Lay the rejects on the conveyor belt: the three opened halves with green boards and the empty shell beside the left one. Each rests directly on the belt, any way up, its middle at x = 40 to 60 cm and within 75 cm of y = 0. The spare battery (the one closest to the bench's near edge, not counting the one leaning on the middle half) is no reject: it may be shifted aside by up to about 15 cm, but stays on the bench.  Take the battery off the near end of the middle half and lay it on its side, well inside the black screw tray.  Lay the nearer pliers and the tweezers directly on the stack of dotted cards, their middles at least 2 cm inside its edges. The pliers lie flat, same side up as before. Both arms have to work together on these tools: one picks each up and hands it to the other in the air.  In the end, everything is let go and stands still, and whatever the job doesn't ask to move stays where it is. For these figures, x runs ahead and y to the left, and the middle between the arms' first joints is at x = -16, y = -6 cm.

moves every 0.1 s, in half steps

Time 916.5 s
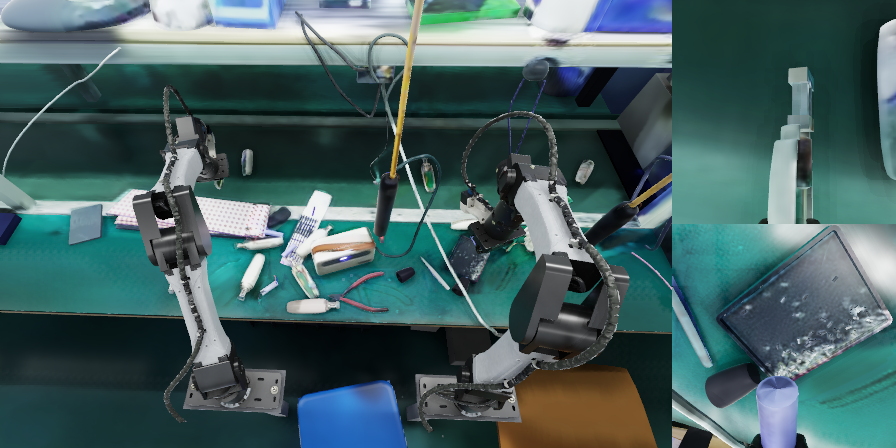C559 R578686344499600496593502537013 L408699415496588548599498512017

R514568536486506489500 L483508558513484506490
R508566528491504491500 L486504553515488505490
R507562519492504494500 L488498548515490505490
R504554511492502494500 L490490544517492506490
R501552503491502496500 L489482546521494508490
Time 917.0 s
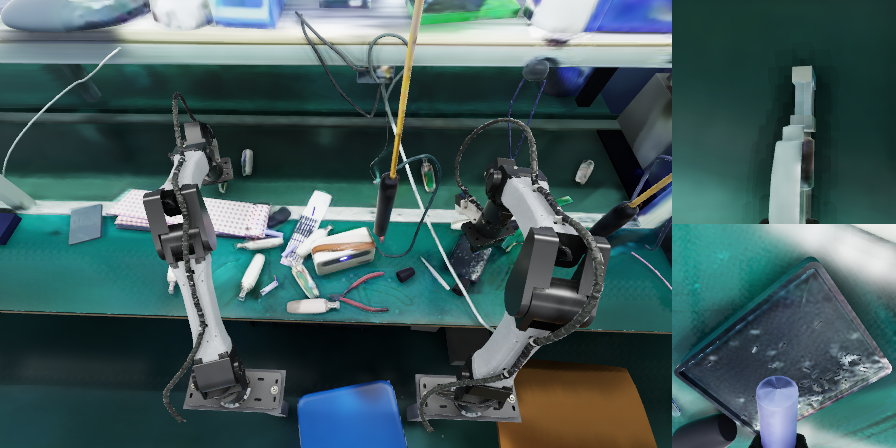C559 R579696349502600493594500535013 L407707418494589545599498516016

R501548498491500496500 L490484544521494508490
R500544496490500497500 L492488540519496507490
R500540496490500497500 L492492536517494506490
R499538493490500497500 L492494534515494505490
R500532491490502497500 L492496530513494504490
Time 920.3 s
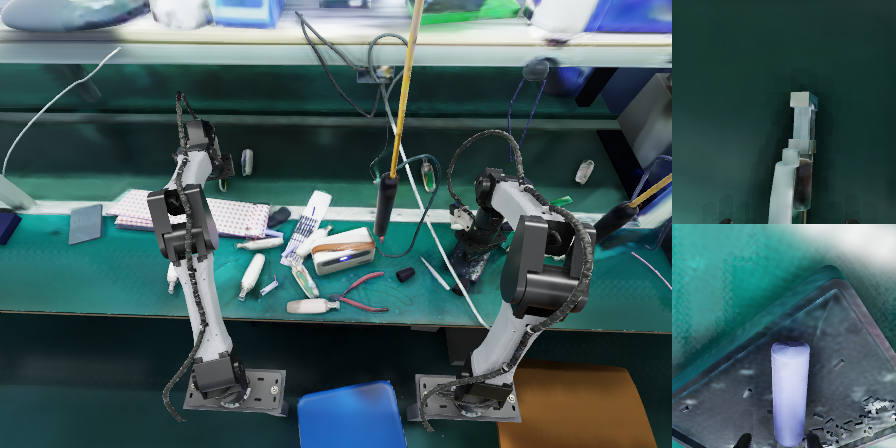C559 R579704348504599487594501535025 L406706423490586551598500519049

R502442496513502502500 L502384486502492496500
R503450499513502502500 L502394486504494497500
R503438495518502500500 L520376463504490495500
R502426487524504501500 L538364439504488495500
R496424480528504502500 L553378423504488495500
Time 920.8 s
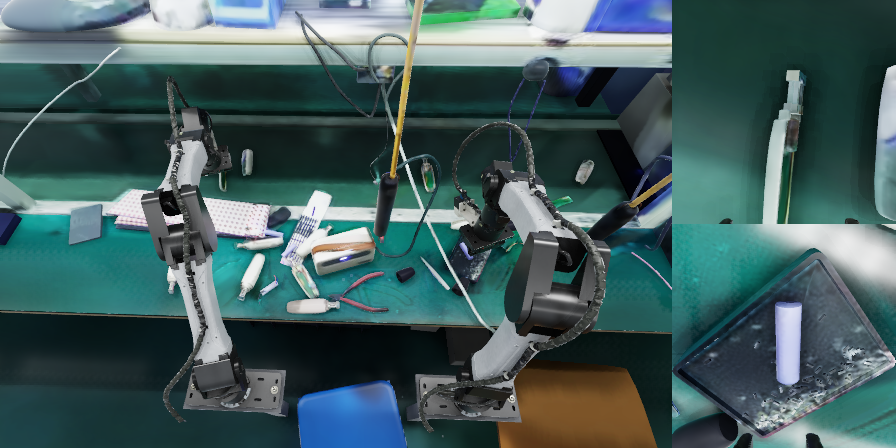C559 R578694347505600497594496535025 L409693417491588547597498524049

R492430474525504503500 L558404421506488496500
R491446473522504506500 L555438422506488496500
R493472481513504504500 L531464449505490498500
R491478478513506504500 L529470454508490497500
R488474479517506506500 L531464455512488499500
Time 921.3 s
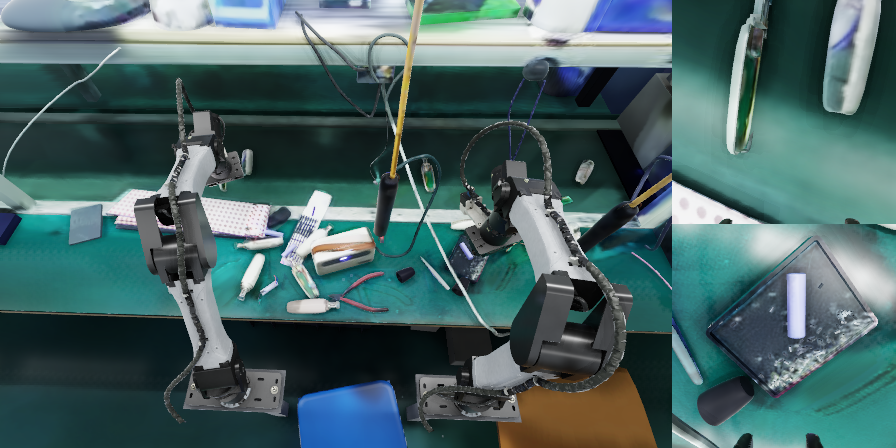C559 R577685343505600508594493533025 L420690403492590542596496528049

R484468474522506506500 L543462439512488499500
R487468485520504505500 L534450461515492501500
R483474485521504503500 L534450465516490499500
R479480483521504503500 L533460458516488499500
R473482474522504504500 L540472439510488498500
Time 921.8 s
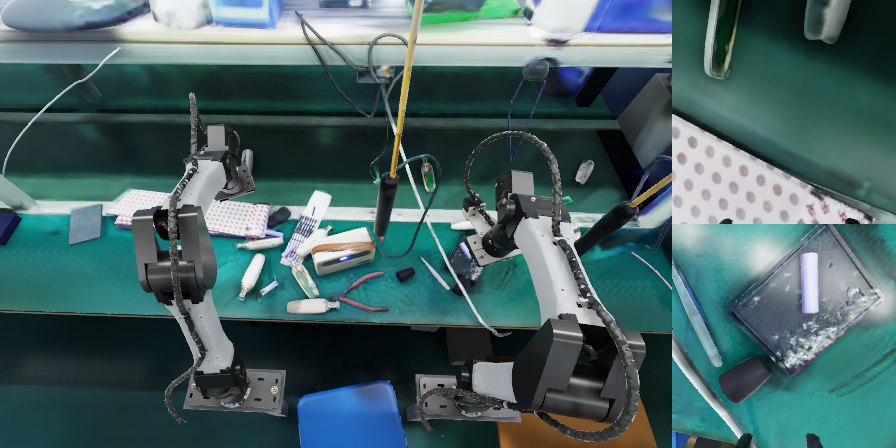C559 R574681336505599516595491530025 L429690391491591541595494532049

R477480487521504503500 L532468456512490499500
R475482488522504504476 L533462460513490500494
R469490485522504504476 L533466454513488500494
R461496475524504505491 L541474438510488498500
R472490484522504504500 L532470456510490498500
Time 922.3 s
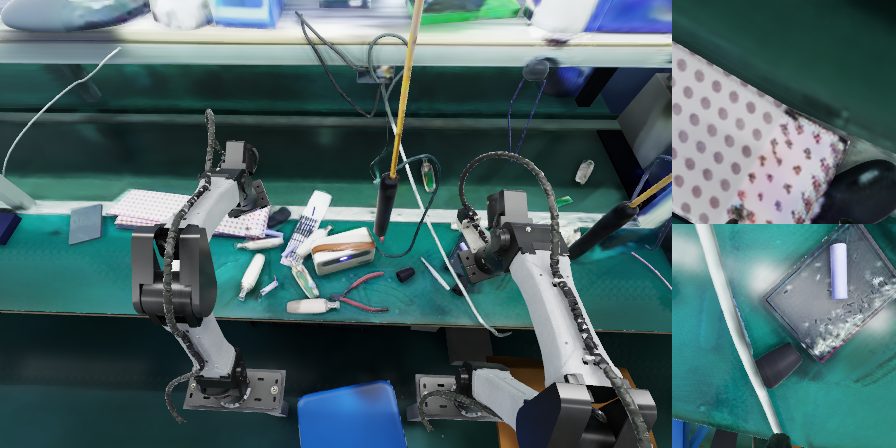C559 R568679330503596526595489529000 L439690380491591541594493535044

R478492491523506502500 L530472457510488498500
R478498494522506500500 L531476449510488498500
R472504489525506499500 L540484431508486497500
R482498496522506500500 L531478449508490497500
R486498502523508498500 L530478452510488498500
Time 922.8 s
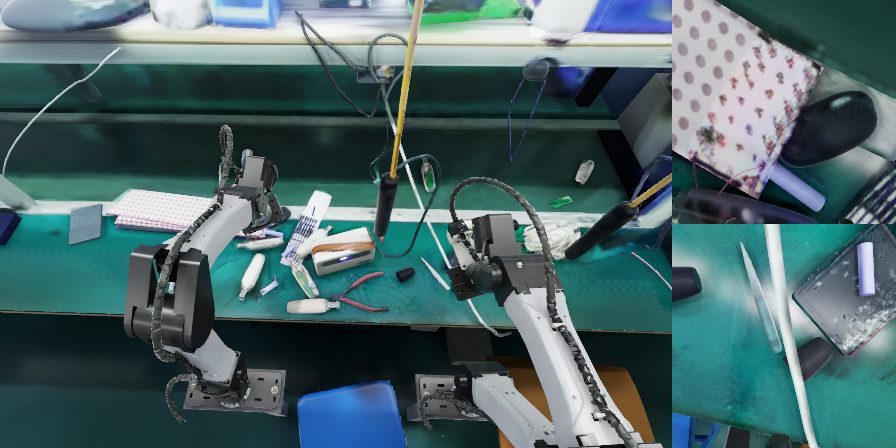C559 R562679325503593535595486528000 L448689370492591541592491537044

R487504505524510496500 L530482446508486497500
R480510499526508497500 L537490429505486498500
R488502506523510498500 L528484447505488498500
R495506515526510497500 L524486445505486498500
R498516523526510492500 L527490440504484497500
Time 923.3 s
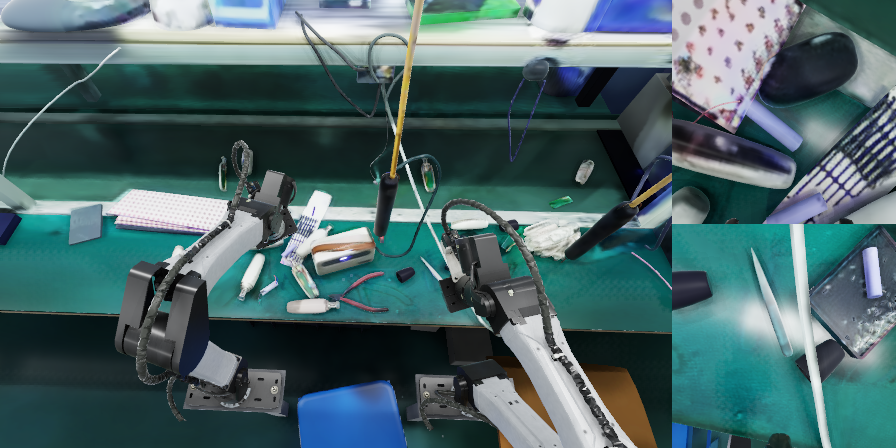C559 R559682322506590544595481526000 L457690360492591541591490541044

R494530522527510491500 L535496423501484498500
R498516523524510492500 L524492441503488499500
R500510531529510494500 L520492441503486499500
R501510534532510493500 L521494437503484499500
R500518531530508492500 L528496429503484499500
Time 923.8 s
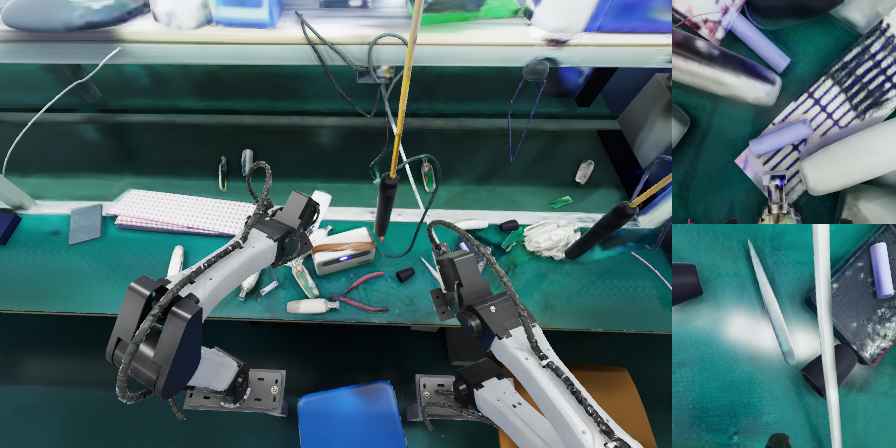C559 R557690322512586550593473523000 L467691348492591540589488544044

R499510530528508493500 L521494442503486499500
R501504534529510496500 L509494449503484499500
R501500534528508498500 L503494457503484499500
R503504530523508498500 L503494457502486501500
R501500529523506498500 L501494461502490501500
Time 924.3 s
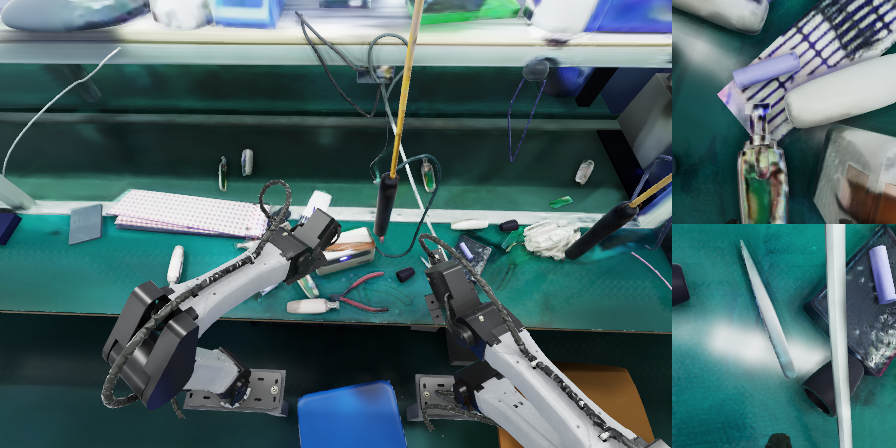C559 R558695323517581556592467520000 L474691340493592539587486547044

R500496529522506500500 L496494467504490502500
R499496526520506501500 L492492472504490502500
R499496524518506500500 L492492476504492502500
R500496522516504499500 L491492478504492502500
R501498521516504499500 L491492478504494502500
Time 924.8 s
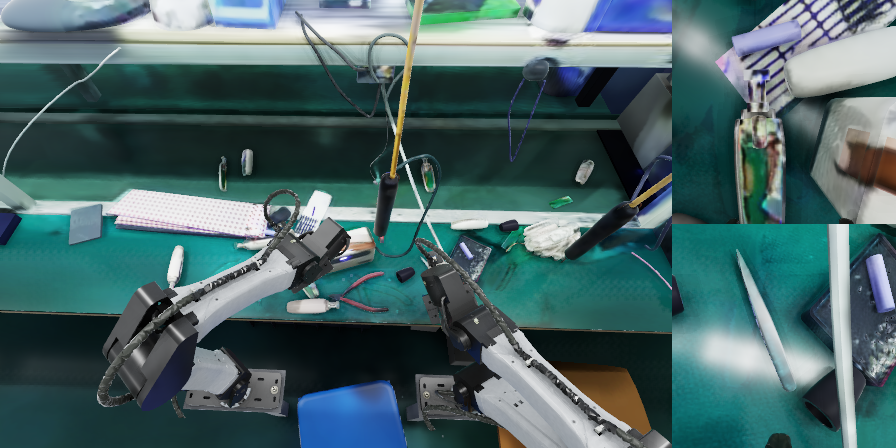C559 R558697325519578559592465518000 L477692336493592539586486550044

R501498521515504501500 L489492477503494504500
R499494520515504501500 L486492482503494504500
R500492518513504502500 L482492487503494504500
R498490517513504502500 L480492490503496504500
R501490516513504502500 L481490493
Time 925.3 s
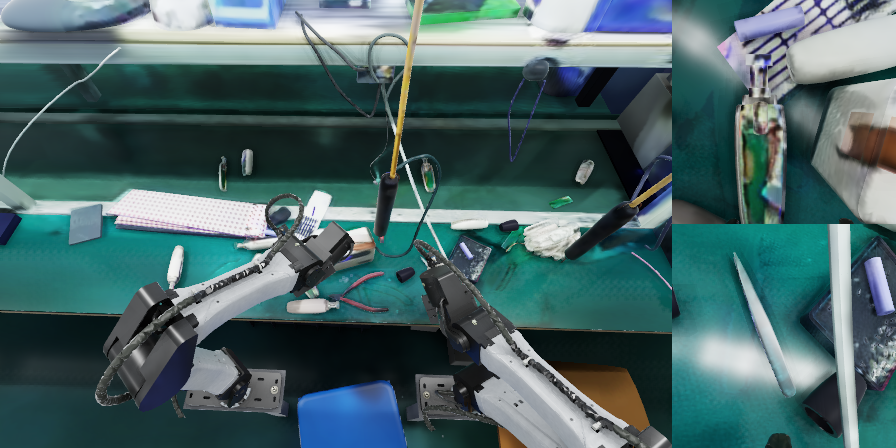C559 R558698326519577561592464517000 L478692334492592539585486551044

R499490515511504501500 L481490493
R500492513511504501500 L481490493
R501492512510502503500 L483492494
R501494507506502501500 L487496496
R500494504 L493500497
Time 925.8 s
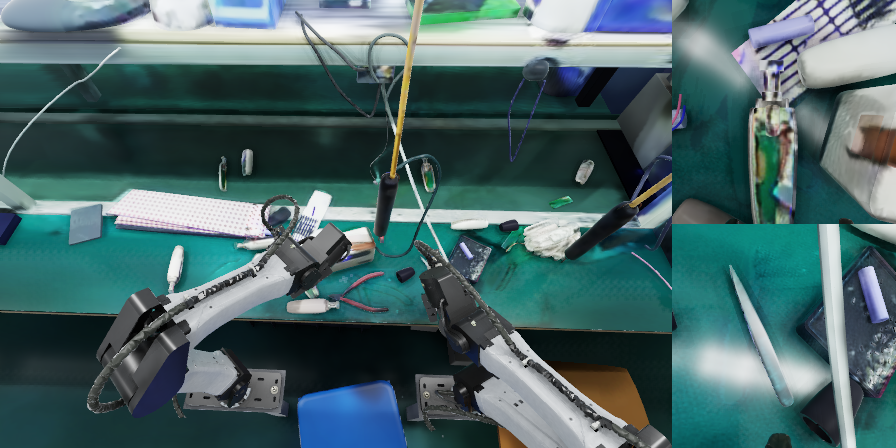C559 R558697327520575563592463514000 L476691333491591540585486551044

R500496504
R501496503
hold
hold
hold
R500520513500500496500
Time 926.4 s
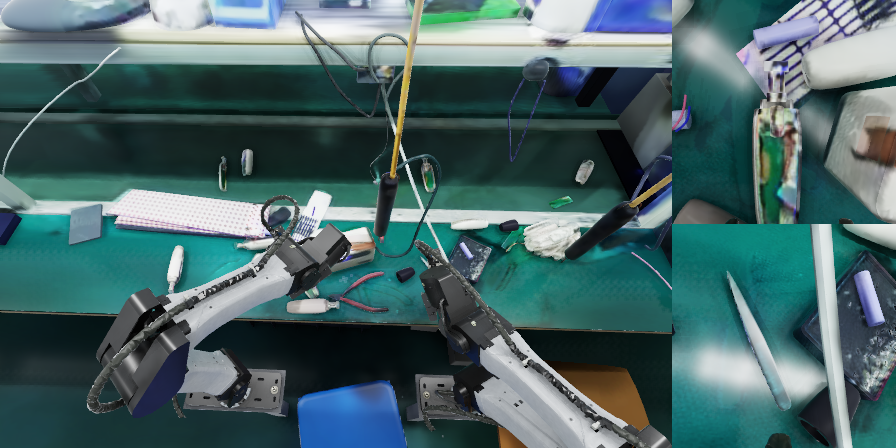C559 R558697328520574564592463514000 L475691333490591540585487552044

R500540527501498494500
R506550538502498486500
R511546541505498480500
R506518538510498485500
R510502540514498485500
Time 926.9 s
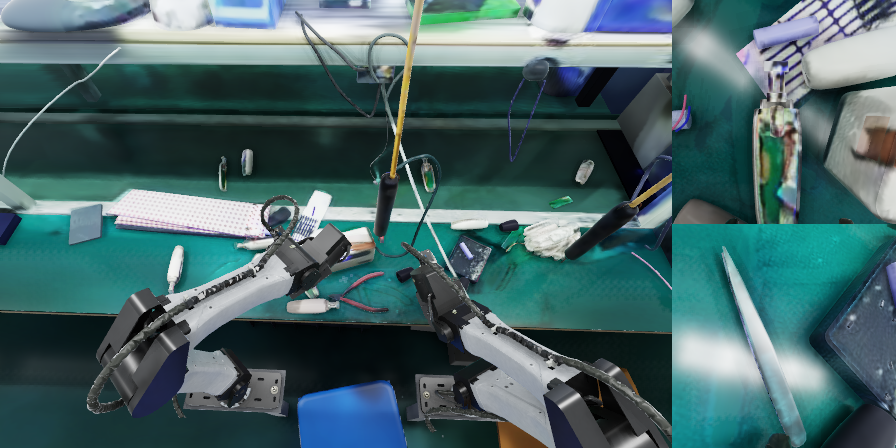C559 R559707332527574561588455515000 L475691333490591540585487552044

R515496538515498483500
R517500528508498484500
R519506520505498485500
R517502519504498487500
R519506516503498488500
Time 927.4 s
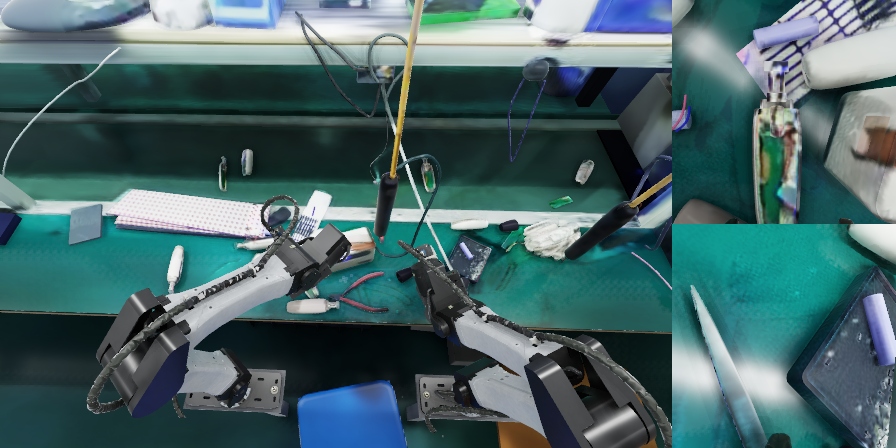C559 R561707337532569565584448513000 L475691333490591540585487552044

R515512510501498489500
R513514506501498494500
R509518504
R508516502
R504512502
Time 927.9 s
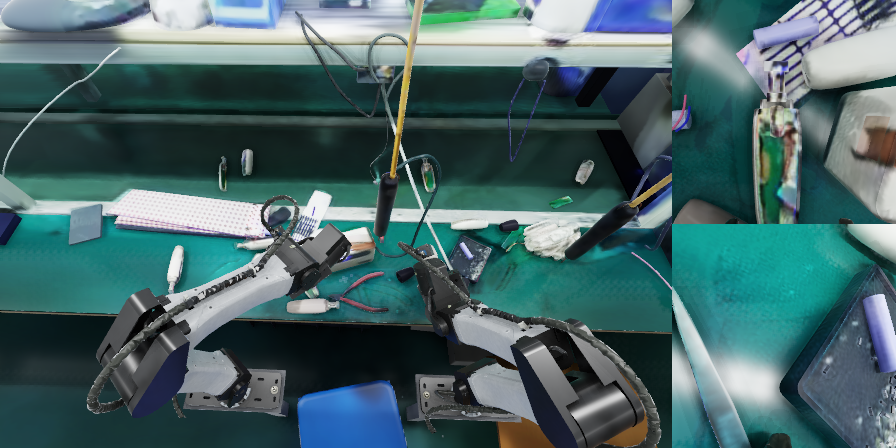C559 R563709339534567565583446513000 L475691333490591540585487552044

R502506501
R503504499
R504506497
R503506495
R503506495
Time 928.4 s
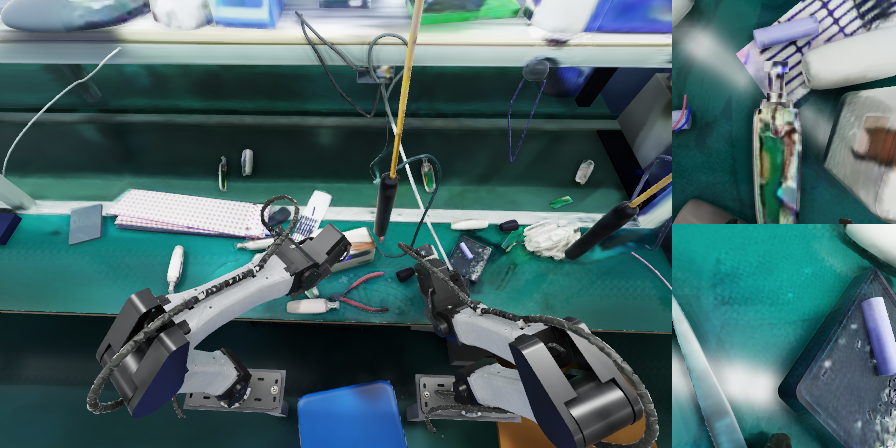C559 R563709339534567566583445512000 L475691333490591540585487552044

R500506496
R499504497
hold
hold
R494504495498502508500
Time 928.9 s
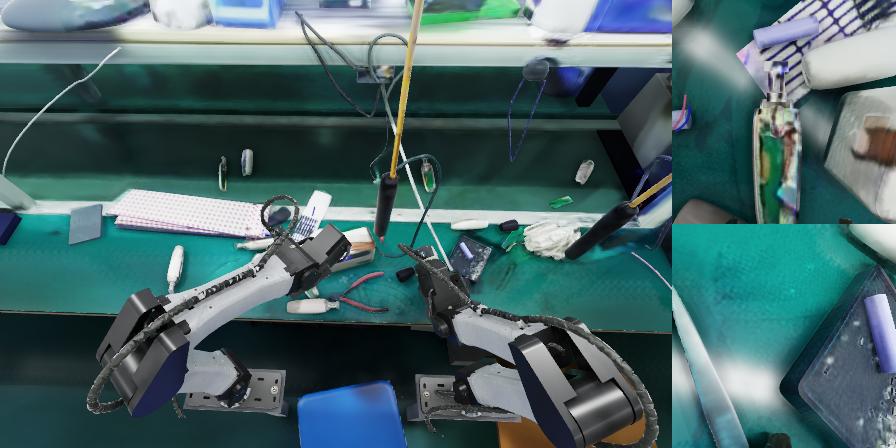C559 R564710339534567566582445513000 L475691333490591540585487552044

R488504488498504514500
R480504482497506525500
R474504476496508531500
R470506475496512536500
R466508475495512538500
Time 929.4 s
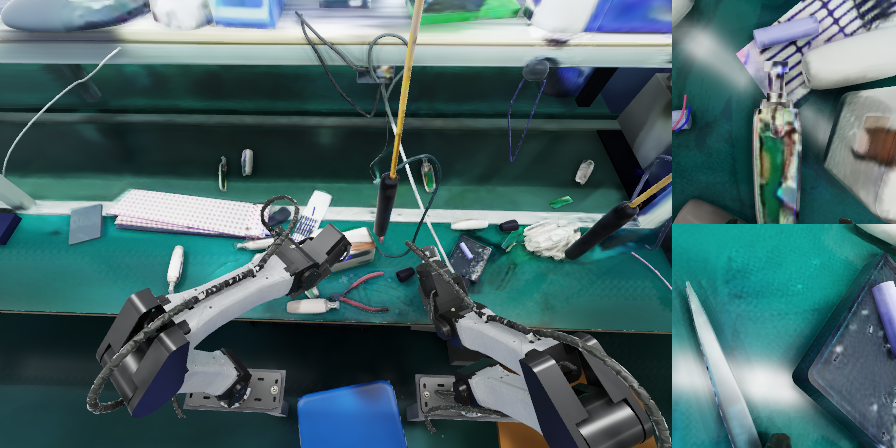C559 R561709337528570565590456508000 L475691333490591540585487552044

R462510477494512539500
R461510479493510539500
R467496482493506539500
R472482484493502541500
R468470478493498541524
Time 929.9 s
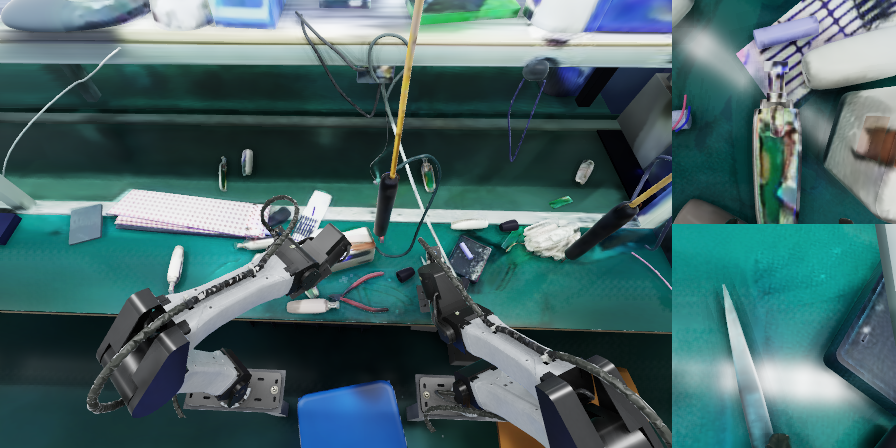C559 R556708334516575565597476504004 L475691333490591540585487552044

R468462478496498540524
R467464480496498536517
R473470483496500536500
R482482487494502526500
R486488491496502518500
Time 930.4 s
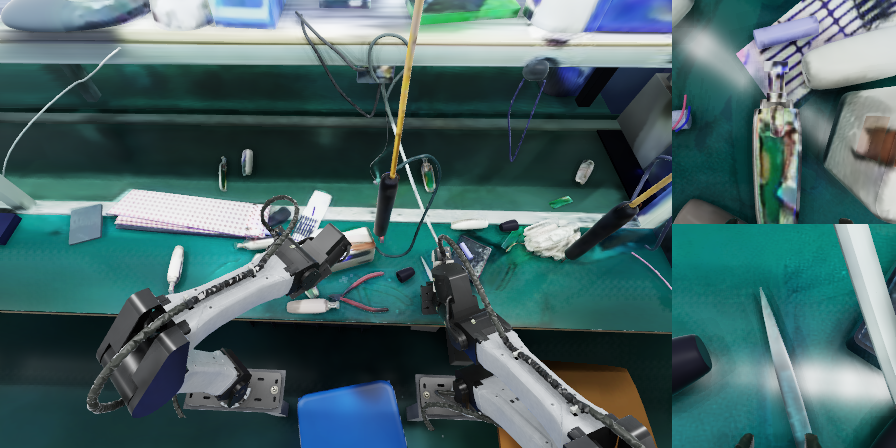C559 R552703331500576565600495505024 L475691333490591540585487552044

R489490499497500510500
R492486503501502507500
R496486505502502505500
R495486506
R495486506
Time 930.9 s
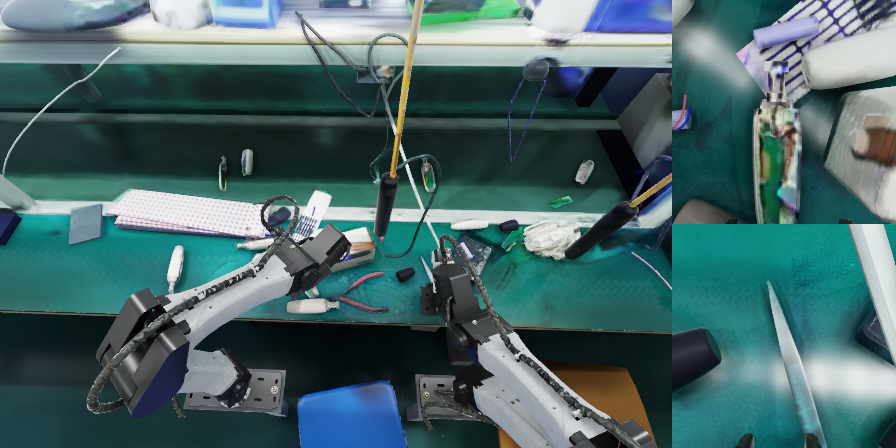C559 R552702330498577564600498505024 L475691333490591540585487552044

R497488507
R498492504
hold
hold
hold
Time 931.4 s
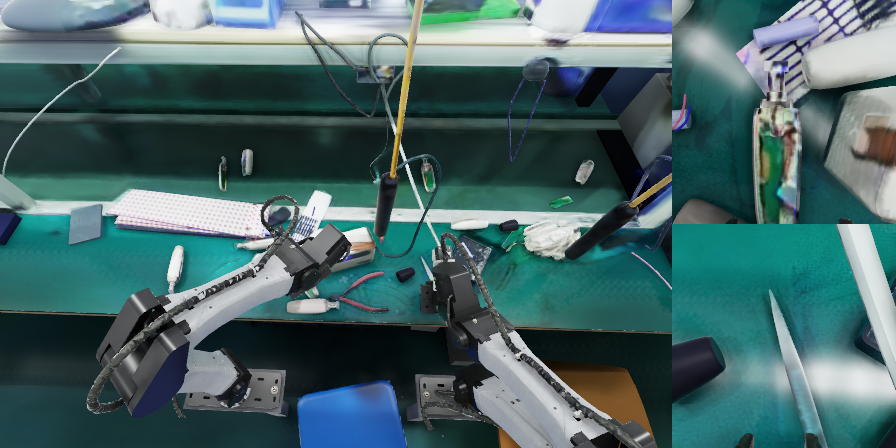C559 R551701331498577564600499505024 L475691333490591540585487552044

hold
R509504504500496496500 L494528508500498500500
R517508506500492491500 L490548515
R522510509502488487500 L490560517500496500500
R518514509503486488500 L494558517
R511524505503484490500 L503548517
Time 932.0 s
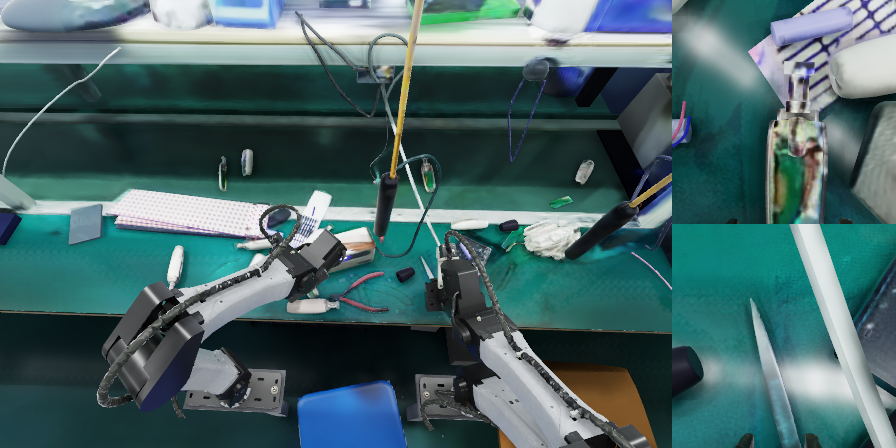C559 R555701333499576565600496506024 L473699333489592538583487554044

R506526501500486491500 L505532513
R502532496499490493500 L506528512
R499528497501492494500 L502526510
R502530496502494496500 L499528506
R502524496 L500522504
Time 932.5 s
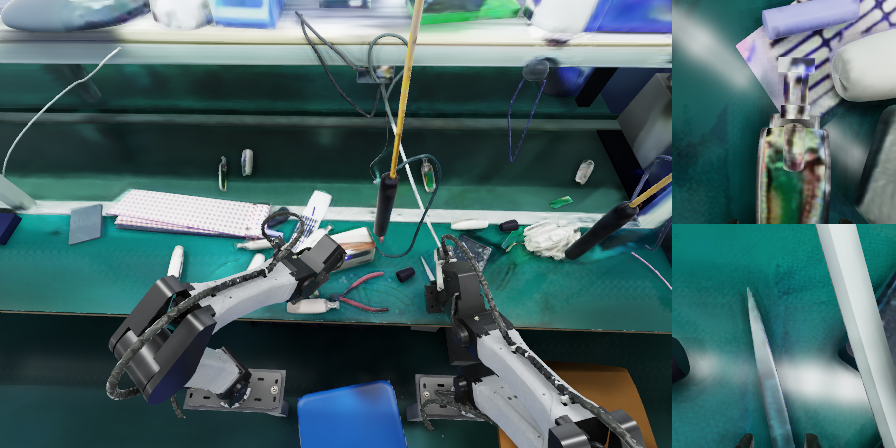C559 R555705333499577564599494510024 L474704334490591540583485554044

R501522498 L500522504
R501522498 L498524504
R503526495 L496528503
R503528493 L496526503
R503520495 L498518504
